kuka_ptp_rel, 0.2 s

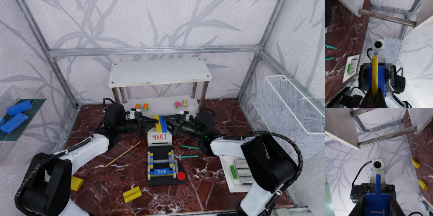R joints 25 98 47 52 -38 105, 372 -14 239, 44 90 0, -25 12 -96, 29. L joints -21 91 57 16 47 -89, 359 27 249, 31 -93 -22, 26 -14 96, 6. Camera -116 22 828, 70 -4 -72, -6 -100 0

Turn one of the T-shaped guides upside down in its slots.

R: PTP_REL {A1 -0.10, A2 -0.19, A3 0.07, A4 -1.02, A5 -0.11, A6 -0.81}
R: GRIP(46.0)
L: PTP_REL {A1 -0.05, A2 -0.10, A3 -0.04, A4 0.03, A5 -0.06, A6 -0.15}
L: GRIP(0.0)
